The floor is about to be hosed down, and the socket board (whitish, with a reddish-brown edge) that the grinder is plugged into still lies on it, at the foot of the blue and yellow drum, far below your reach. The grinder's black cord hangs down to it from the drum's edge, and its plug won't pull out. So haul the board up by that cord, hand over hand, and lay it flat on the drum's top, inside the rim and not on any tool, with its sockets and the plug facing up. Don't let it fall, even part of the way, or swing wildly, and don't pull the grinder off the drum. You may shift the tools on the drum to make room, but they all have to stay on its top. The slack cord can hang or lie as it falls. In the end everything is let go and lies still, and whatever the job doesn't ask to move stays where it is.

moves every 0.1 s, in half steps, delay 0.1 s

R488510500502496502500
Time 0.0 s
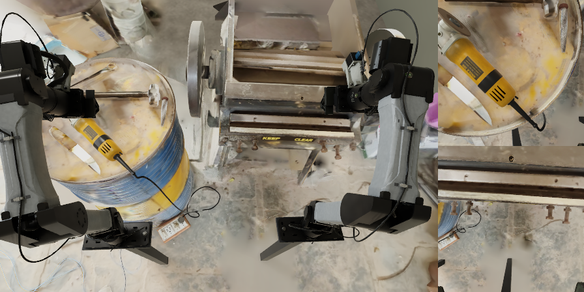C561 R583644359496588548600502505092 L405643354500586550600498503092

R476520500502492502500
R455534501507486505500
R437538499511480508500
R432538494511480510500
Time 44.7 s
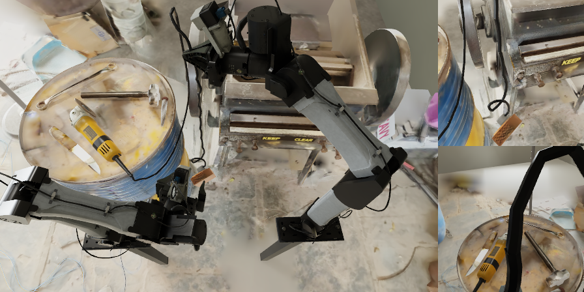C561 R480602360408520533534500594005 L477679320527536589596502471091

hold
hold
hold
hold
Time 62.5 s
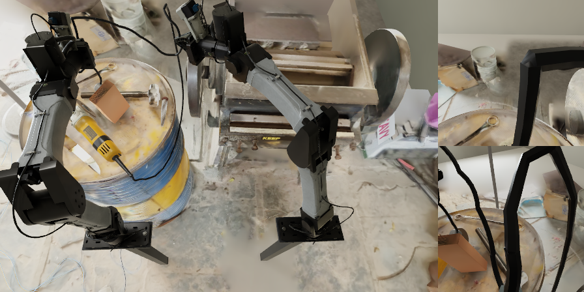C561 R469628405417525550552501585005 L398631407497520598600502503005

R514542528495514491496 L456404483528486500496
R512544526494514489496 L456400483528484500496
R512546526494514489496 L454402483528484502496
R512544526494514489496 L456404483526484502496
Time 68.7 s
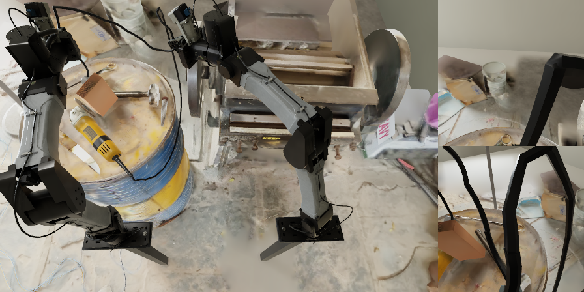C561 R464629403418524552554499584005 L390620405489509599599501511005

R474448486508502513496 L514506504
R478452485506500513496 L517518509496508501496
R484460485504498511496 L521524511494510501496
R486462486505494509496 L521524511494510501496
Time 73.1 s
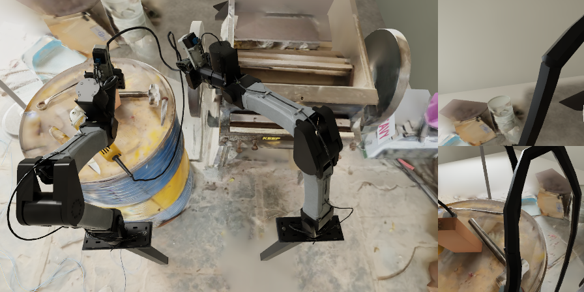C561 R469649402420523555557501582005 L416639401493482598597521510005

R539524494501500496496 L542558462497492522496
R537524493 L544560462495492521496
R537522495 L544562462492490515496
R539524496 L542562464488490510496
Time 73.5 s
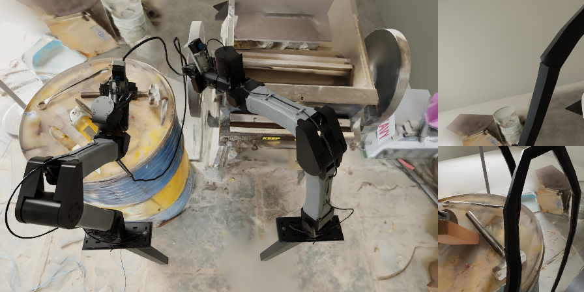C561 R472654402420524555557501582005 L426643394496475597595530512005

R541526496498498498496 L539564465487490508496
R541528496 L536562465487490506496
R539530496501500496496 L534562465488490502496
R537536493 L535560467488492500496
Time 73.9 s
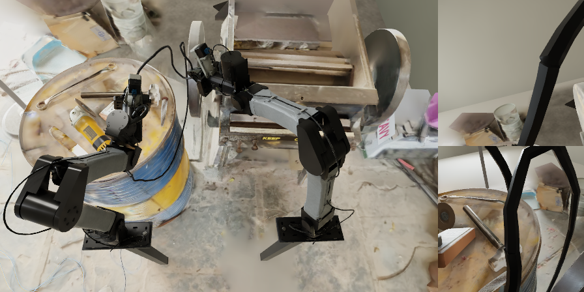C561 R476658403420524555557501582005 L434649388495476597594532513005

R533540493499500496496 L532564472484492496496
R533542495 L530568478481494493496
R529544496 L523570481476496484496
R525550496499500496496 L516570484474498474496
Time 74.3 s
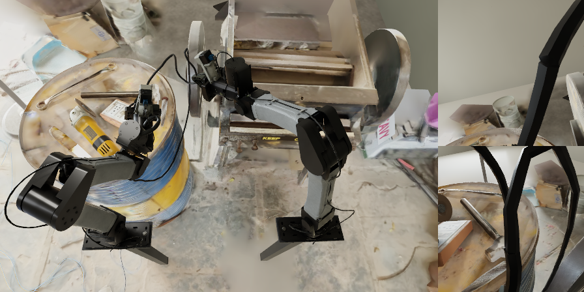C561 R479664402420525555557501582005 L440655384492481598595530514005

R523560497497500493496 L508572489469498463496
R521568497495500493496 L495566491470496457496
R518572499495500493496 L491550493478496456496
R518580499493500491496 L490536497486496459496
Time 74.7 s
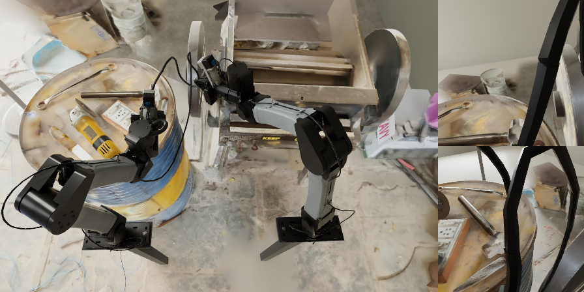C561 R481667402420524556557500582005 L442667383490499600598519510005

R516582500491500491496 L492532499489498468496
R516574500491500491496 L494520499491498476496
R516566500491500493496 L496522499490498482496
R518564501491500493496 L494522501490498486496
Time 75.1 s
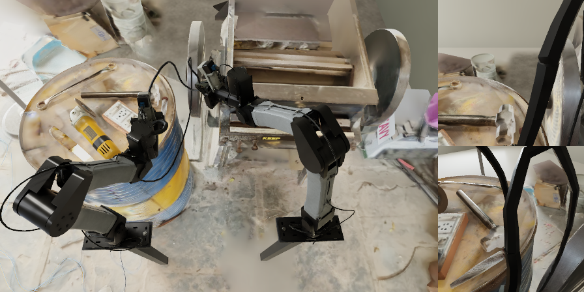C561 R481672402421525556557499582005 L441671382490506599599504510005

R518566501491502493496 L493524503490500488496
R518568499491502493496 L492522503490498488496
R516568498491502493496 L489524504490498488496
R518568501491502491496 L487524504489498490496
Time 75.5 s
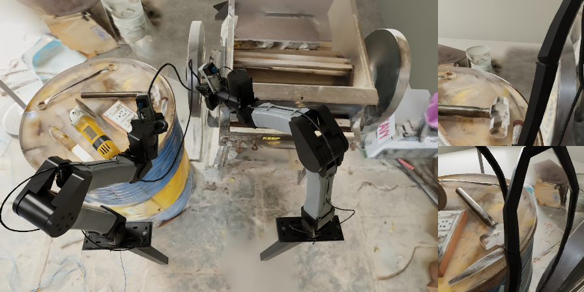C561 R481674402421525556557499582005 L442674382491510599600498509005

R516562500491502493496 L485520504491496493496
R516556500491502493496 L487516504492496497496
R516552500493502493496 L488512502494496499496
R518550501493502493496 L490512502494496501496
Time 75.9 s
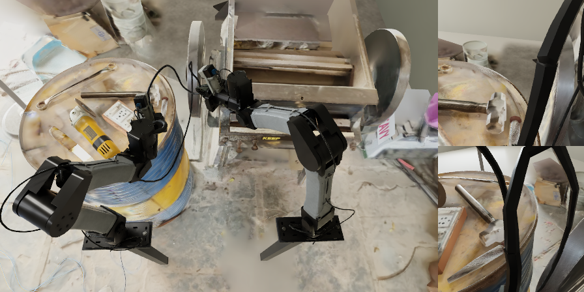C561 R481676402421525556557499582005 L441675383492512599599494509005

R518550501493502493496 L490512502494496501496
R518550499491502493496 L490512502494496501496
R514542500493500493496 L493506503
R508524499 L496502501
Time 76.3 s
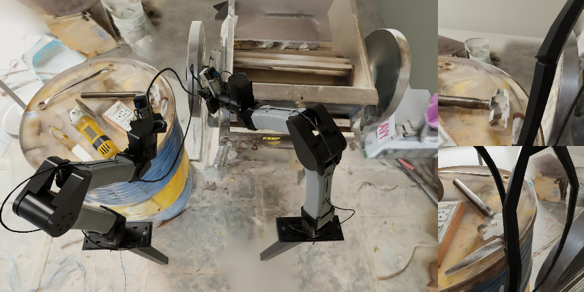C561 R483680402422528555558500582005 L441677383491514599599495510005

R504510499
R502506498
R500504498
hold
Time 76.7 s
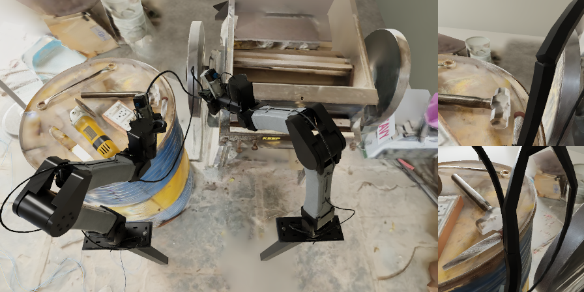C561 R483682402422529555557500582005 L440677383490515598599495510005

hold
hold
hold
R500500500500502500540 L502498500500500500540
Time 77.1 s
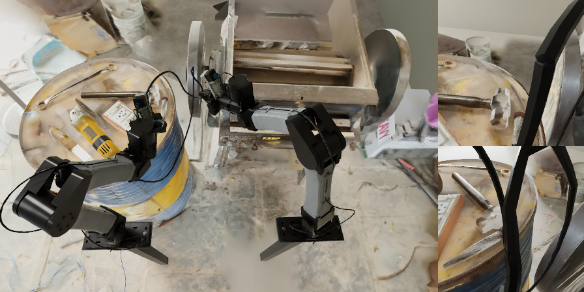C561 R483682402422530555557500582005 L440677383490515598599495510005

R500500500500502500540 L500498500500500500540
R500500500500500500540 L500500500500500500540
R500498500500500502521 L498508498500500502522
R500498500500500502512 L499508496498500502512
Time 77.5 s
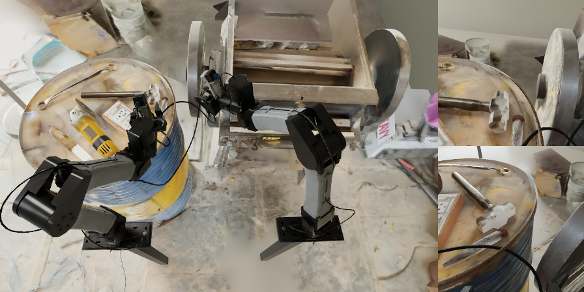C561 R484683402422530555557500582057 L440675383490514599599494510056

L499510496
L499510496
L499510496
L499510496
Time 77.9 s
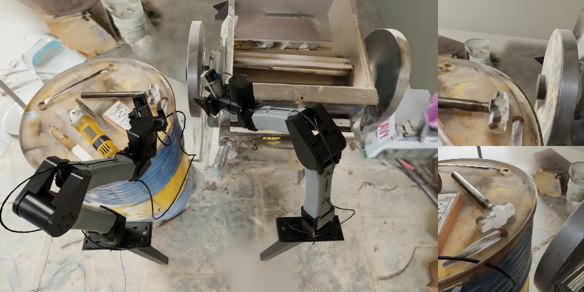C561 R484683402422530555557500582064 L441675383490513599599494510063

R510496489500500498510 L500504484496500501510
R519496481498500498510 L502500472493500503510
R538486461497498495500 L503484450493502503505
R552462447499496494500 L508474434492500503500
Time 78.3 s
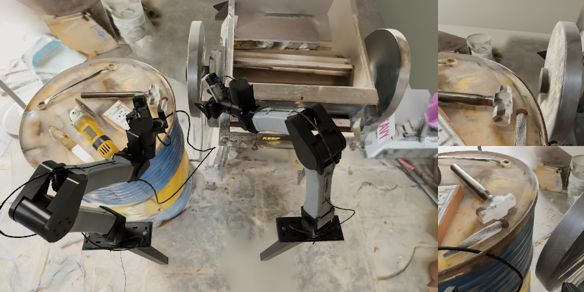C561 R486687399423534554558502582073 L440676381490518598599497511072

R550440447505494497500 L510472435494500501500
R543424444508492499500 L507466436494498501500
R542432435505490497500 L504464434492498501500
R540438433503490494500 L505450438494496499500
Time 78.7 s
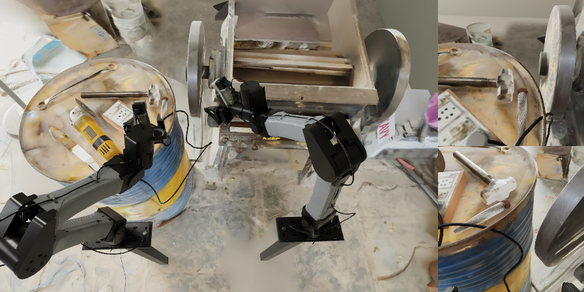C561 R495684391425540552558503582073 L441675369491527596600503508072

R535412430505490497500 L504410446499496492500
R529390425507490497500 L499386451498494490500
R526370423508490499500 L494368457498494488500
R522362422510490499500 L496362461500494484500
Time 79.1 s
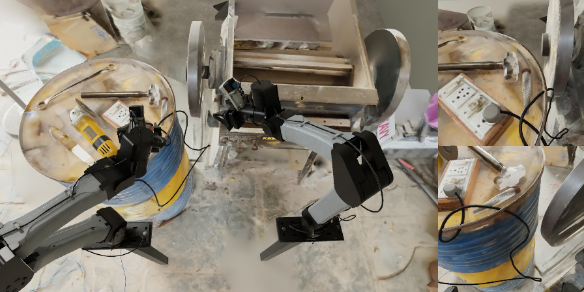C561 R503675379426547548556504583073 L440665358491537592599508507072

R505386450514490504500 L498386471502494486500
R495408481517492509500 L501416482504494486500
R489442492513492506500 L501442490501494490500
R489460492510494503500 L501456492501496492500
